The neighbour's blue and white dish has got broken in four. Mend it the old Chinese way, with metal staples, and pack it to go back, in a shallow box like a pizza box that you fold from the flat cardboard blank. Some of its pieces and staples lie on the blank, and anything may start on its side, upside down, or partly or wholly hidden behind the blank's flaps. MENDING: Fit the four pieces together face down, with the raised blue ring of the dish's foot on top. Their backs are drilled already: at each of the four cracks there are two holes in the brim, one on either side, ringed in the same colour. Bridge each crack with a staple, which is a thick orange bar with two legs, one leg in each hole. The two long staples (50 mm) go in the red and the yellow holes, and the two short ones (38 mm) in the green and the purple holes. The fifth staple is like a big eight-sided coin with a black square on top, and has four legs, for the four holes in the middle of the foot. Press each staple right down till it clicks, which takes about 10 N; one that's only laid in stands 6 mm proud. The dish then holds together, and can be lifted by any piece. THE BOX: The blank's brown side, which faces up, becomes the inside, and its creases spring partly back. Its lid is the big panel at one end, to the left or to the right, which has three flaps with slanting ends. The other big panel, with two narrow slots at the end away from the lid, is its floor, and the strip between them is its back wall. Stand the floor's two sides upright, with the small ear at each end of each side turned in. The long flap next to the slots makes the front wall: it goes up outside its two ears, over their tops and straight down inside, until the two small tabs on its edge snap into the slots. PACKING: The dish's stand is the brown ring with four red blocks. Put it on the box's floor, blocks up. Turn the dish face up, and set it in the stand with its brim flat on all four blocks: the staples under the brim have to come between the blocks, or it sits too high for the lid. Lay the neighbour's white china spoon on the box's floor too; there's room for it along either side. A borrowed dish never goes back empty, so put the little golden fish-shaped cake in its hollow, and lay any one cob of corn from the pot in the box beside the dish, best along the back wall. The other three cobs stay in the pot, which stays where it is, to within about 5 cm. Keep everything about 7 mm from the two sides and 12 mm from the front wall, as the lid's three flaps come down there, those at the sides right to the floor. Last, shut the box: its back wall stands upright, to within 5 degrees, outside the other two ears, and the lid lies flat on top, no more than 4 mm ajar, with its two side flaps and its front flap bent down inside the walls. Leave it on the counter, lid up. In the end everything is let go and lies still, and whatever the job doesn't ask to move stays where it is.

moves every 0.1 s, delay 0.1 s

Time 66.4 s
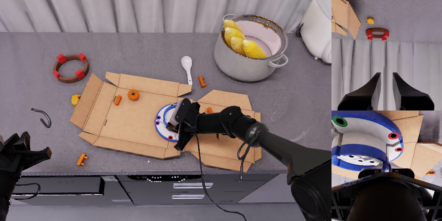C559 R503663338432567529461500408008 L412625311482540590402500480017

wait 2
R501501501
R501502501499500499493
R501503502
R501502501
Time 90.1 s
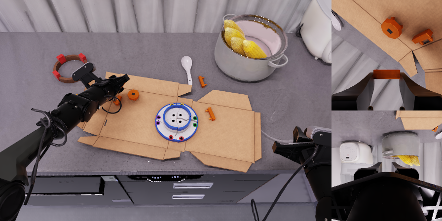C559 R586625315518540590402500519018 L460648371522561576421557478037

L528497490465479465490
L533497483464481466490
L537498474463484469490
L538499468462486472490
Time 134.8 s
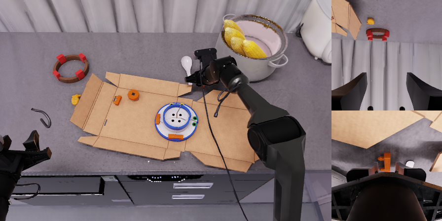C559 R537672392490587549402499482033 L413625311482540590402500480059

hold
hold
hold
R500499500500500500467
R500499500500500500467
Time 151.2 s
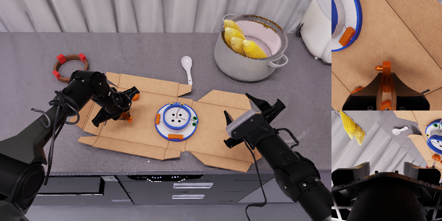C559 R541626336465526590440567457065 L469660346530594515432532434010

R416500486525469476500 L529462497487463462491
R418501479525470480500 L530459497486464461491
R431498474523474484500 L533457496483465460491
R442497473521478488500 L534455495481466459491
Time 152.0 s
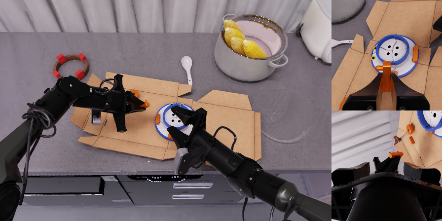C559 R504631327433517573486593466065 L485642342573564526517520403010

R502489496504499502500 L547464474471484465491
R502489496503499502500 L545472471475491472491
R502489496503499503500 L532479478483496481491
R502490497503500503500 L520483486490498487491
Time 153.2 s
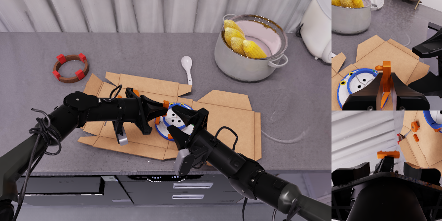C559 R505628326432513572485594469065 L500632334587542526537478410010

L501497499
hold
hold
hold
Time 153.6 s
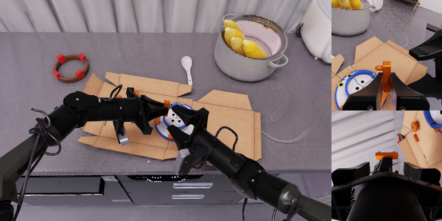C559 R505628326432513572485594469065 L501631334588541526537478410010

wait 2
R495493506501500501500
R490487513503500502500
R487489516503500502500
R487494516
R489499513
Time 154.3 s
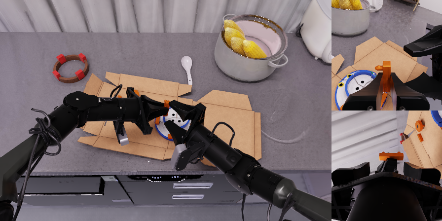C559 R502626329432511572483594471065 L501631334588541526537478410010

R490500511
R493498508
R495499505500500500500
R497501504
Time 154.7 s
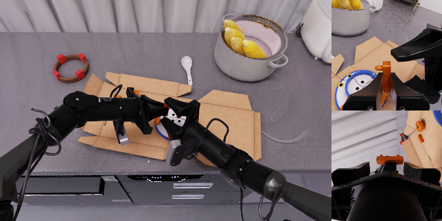C559 R500627332432511572484594470065 L501631334588541526537478410010

R497503503499500499500
R497504503
R497502503
R497500502
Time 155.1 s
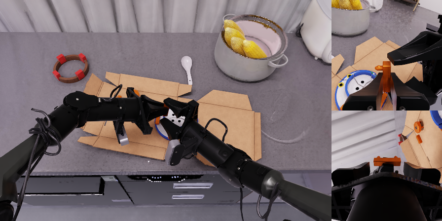C559 R499629332432512572485594469065 L501631334588541526537478410010

R498498502
R498497502
R498497501
R498496501
R499496501
R499497501
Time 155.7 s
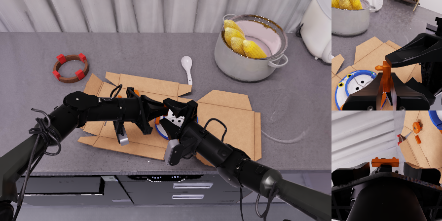C559 R499630333432513572485594469065 L501631334588541526537478410010

hold
hold
hold
hold
R500500500500500500460
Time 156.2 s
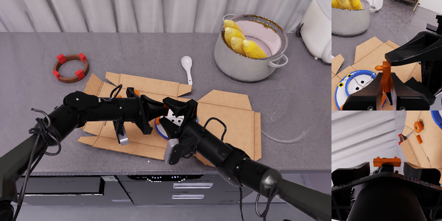C559 R499629333432512572485594470065 L501631334588541526537478410010

R500500500500500500460
R500500500500500500460
R500500500500500500460
R500500500500500500460
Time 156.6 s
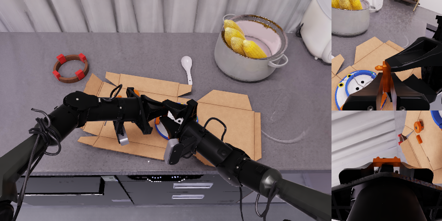C559 R499629333432512572485594470049 L501631334588541526537478410010

R500500500500500500460
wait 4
L500501500500500500514
L500501500500500500510
L500501500500500500507
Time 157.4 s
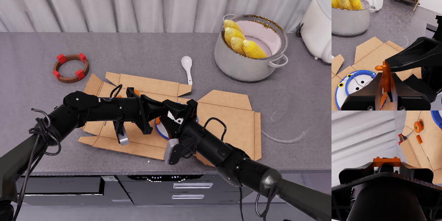C559 R499629333432512572485594470049 L501631334588541526537478410016

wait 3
L499500501
L498500501
L490497499
L482493497
R499497501 L471491494503500502500
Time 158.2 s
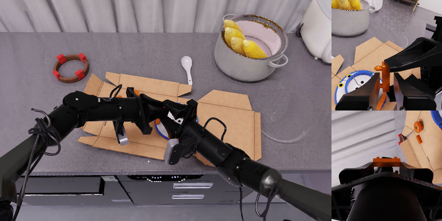C559 R499629333432512572485594470049 L500630333588540526536478409020

R498494502500500501490 L463494492505500505500
R488481518493502507490 L456503492516502515500
R479471534484504513490 L452511493527503524500
R479484545470509515490 L448517495535505531500
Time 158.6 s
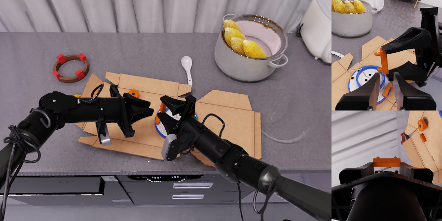C559 R496625336432511573480592467049 L489627330585544529536492407020

R483503548460512515490 L445519497537505534500
R491521545455516514490 L442519501537505537500
R498527543453520514490 L441518504537504538500
R506525538455524514490 L439516505536505540500
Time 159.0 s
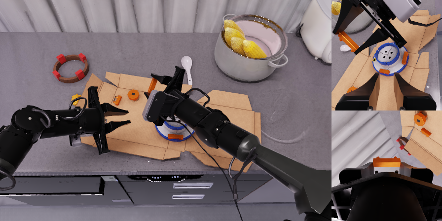C559 R490625353440531573461568439049 L473629325571557541520539410020

R512521534457529515490 L438514505535505542500
R519518529461532513490 L437511505533505544500
R524517525463535512490 L436509506533505545500
R529516518466536510490 L435506506531506547500
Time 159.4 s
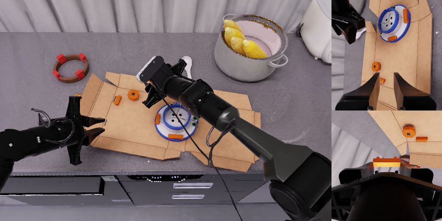C559 R491634366457558569431528433049 L456632322550565557488571431020

R532516512469537509490 L435502505530506549500
R534514505473535507490 L436498504528505551500
R534511501477534505490 L437495503527505552500
R533508497481530503490 L438492503525505553500
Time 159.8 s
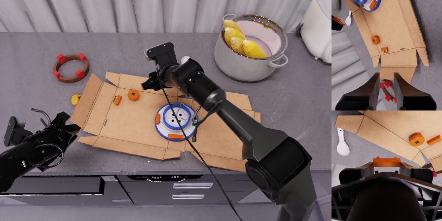C559 R499643372477578558406499465049 L437632317524564573442570458020

R532505494483528501490 L440488502523505555500
R530503492486524499490 L443484500521505557500
R529502490488520498490 L445481498520505558500
R526502488491516497490 L454480499517504552500
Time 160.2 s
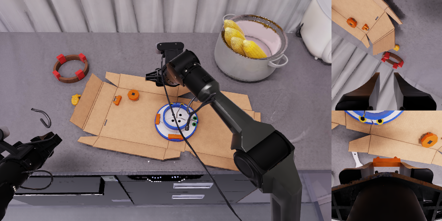C559 R505648373488586550401492490049 L424631312502557582413541474020

R524501487492512496490 L461480501514503546500
R521499488494508495490 L473482507511501532500
R519496488495505494490 L481485512508500521500
R517494489497503495490 L488487514506500513500
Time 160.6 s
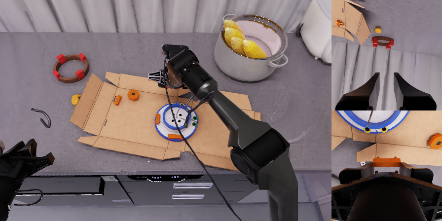C559 R508651372494589545400492502049 L415628308487546588402509481020

R515493490497502495490 L490487515506500510500
R515499489497502494490 L490487515506500509500
R515505488496502494490 L491487515506500509500
R514511487495501493490 L492488514506500508500
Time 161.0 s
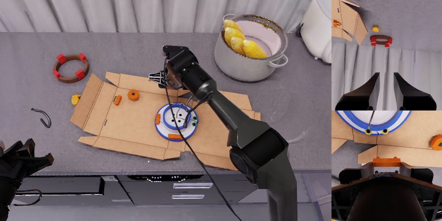C559 R508653372495590544400493504049 L414627309485544588402504481020

R513514486494501493490 L495489512505500505500
R512515486494500493490 L497490508505500503500
R512515485495501494490 L498492505504500501500
R511514485496500494490 L499494503503500500500
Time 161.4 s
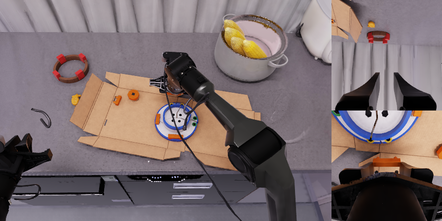C559 R509659371498591540400495504049 L413626311483541589402500481020

R510514484497500495490 L500497501
R510510484498500495490
R510507485499500495490
R510498486499500495490
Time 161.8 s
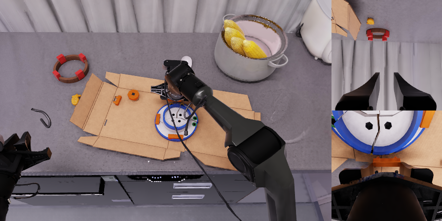C559 R510667369499592538400496505049 L412625311482540590402500481020

R510492487499500495490
R510488488499500495490
R511488488499500495490
R511488488499500495490
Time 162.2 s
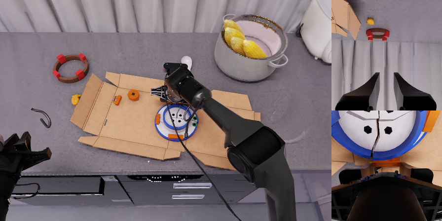C559 R510669369499592539400496506049 L412625311482540590402500481020

R510488488499500496490
R509490489498500496490
R507495492498500497490
R505499495498500498490
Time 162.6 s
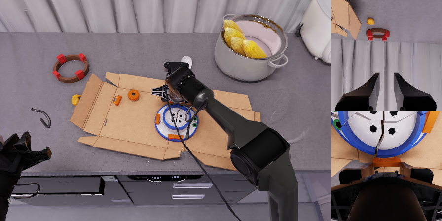C559 R511665367501592539400498505049 L412625312482540590402500481020

R503501498
R502502499
hold
hold
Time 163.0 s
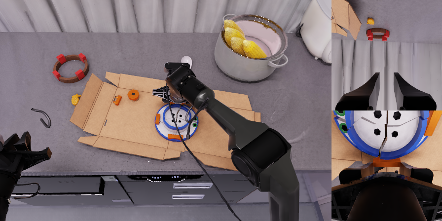C559 R512665366502593538400500506049 L412625312483540590402500481020

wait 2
R499500500500505500490
R499501499500510500490
R500501500500509500490
R499501501501506500490
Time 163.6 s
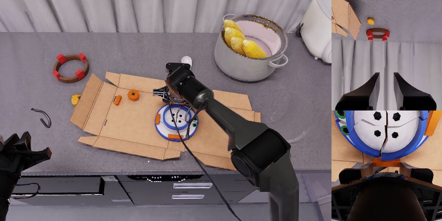C559 R512665365504593538401500510049 L412625312483540590402500481020

R499502502
R500502502
R500502502
R500502502
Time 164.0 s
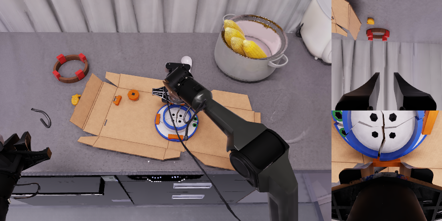C559 R512665365505592538401500513049 L412625312483540590402500481020

R500502502
hold
hold
hold
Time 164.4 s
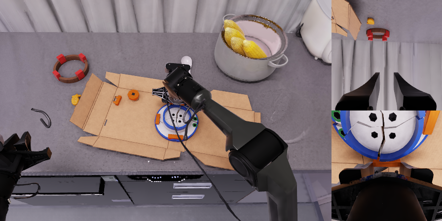C559 R512666366506592538401500514049 L412625312483540590402500481020

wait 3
R500501499
R500502499
R500504499
R500506499
R500507499499500500490
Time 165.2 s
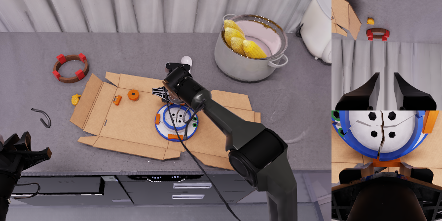C559 R512666366506592538401500514049 L412625312483540590402500481020

R500507498
R500506498
R500505498
R500505498
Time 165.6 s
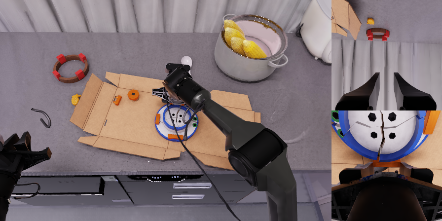C559 R512667366506592538401500515049 L412625311483540590402500481020

R500505499
R500504499
R500502499
hold
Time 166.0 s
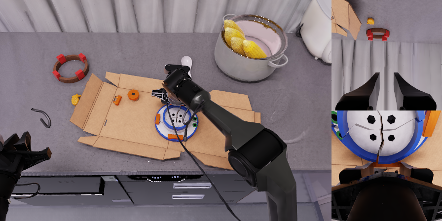C559 R512667365506592538401500514049 L412625311483540590402500481020

hold
R499501500
R497501502
R499501501
R501501501501500500490
R501500502
R501498502
R502502500500500499490
R503506497498500498490
R504512495497501498490
R505518493495501497490
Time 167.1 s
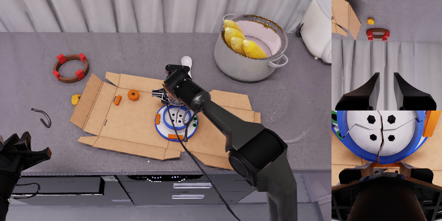C559 R512667365505592538401500514049 L412625311483540590402500481020

R506523491493501496490
R507529489492502496490
R508534486490502495490
R510539483488503494490
R511544481486503493490
R512550478485503493490
R513554476483503492490
R513558474482504491490
R514557474482504492490
R513555476483503492490
R513554477483503492490
R512552477484503492490
R510542482487502494490
R509532487491502495490
R506523492494501496490
R505515495496501497490
R502510498498500499490
R500504502501500500490
R500505502
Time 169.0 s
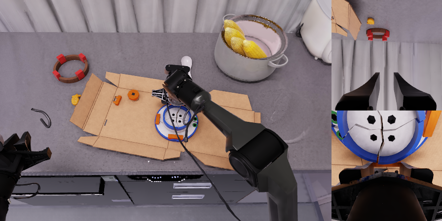C559 R512667365505592539401500514049 L412625311483540590402500481020

R500506501
R500506501
R500506501
R500506501
R500506501
R500505501
R500505501
R500503501
R500501501
R500497501
R500493501501500500490
R500492501
R500490501
R500491501
R500491501
R500491501
R500491501
R500491501
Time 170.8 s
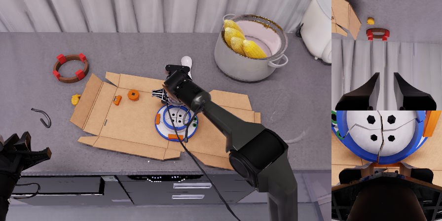C559 R512667365505592539401500514049 L412625311483540590402500481020

R500492501
R501493500
R501495500
R501495500
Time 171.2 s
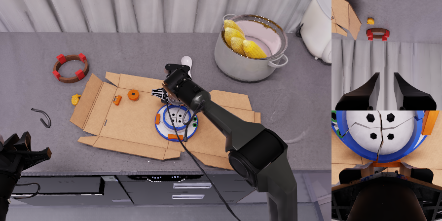C559 R512667366506592539401500514049 L412625311483540590402500481020

R500496500
R500496500
R500497500
R500498500
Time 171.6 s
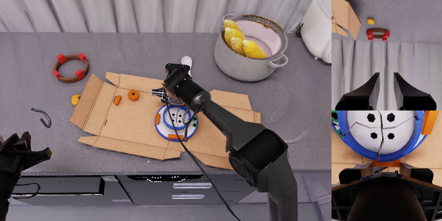C559 R512666366506592539401500514049 L412625311483540590402500481020

hold
hold
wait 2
R500501499499499500490
R500502499
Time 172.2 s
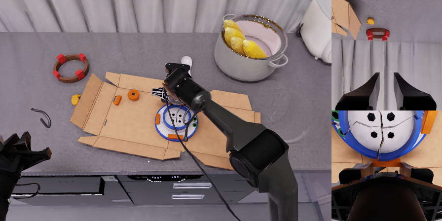C559 R512666366505592540401500514049 L412625311483540590402500481020

R500502499498499500490
R499502499
R499502499
R500502500
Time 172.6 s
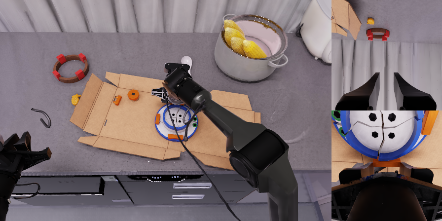C559 R512665365505592539401500512049 L412625311483540590402500481020

R500503500
R500503500
R500503500
R501503500
